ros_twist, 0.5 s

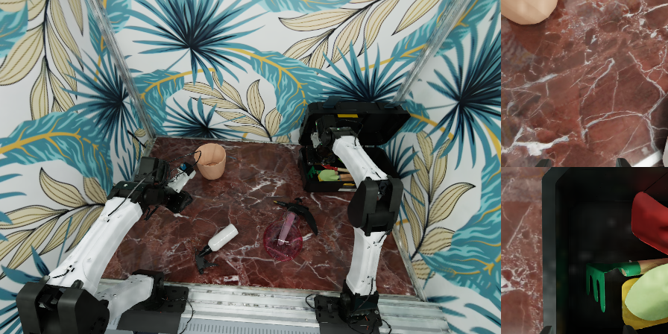R 505 -234 143, 38 0 -92, 9 -100 3, 44. L 275 244 173, 48 -29 -83, -51 -86 1, 42. Camera -101 20 817, 64 1 -77, 6 -100 3

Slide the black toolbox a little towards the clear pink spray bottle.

right_twist: {linear: {x: 0.011, y: 0.039, z: -0.044}, angular: {x: 0.02, y: 0.00, z: 0.00}}
right_gripper: {position: 0.044}
left_twist: {linear: {x: 0.000, y: 0.000, z: 0.000}, angular: {x: 0.00, y: 0.00, z: 0.00}}
left_gripper: {position: 0.042}
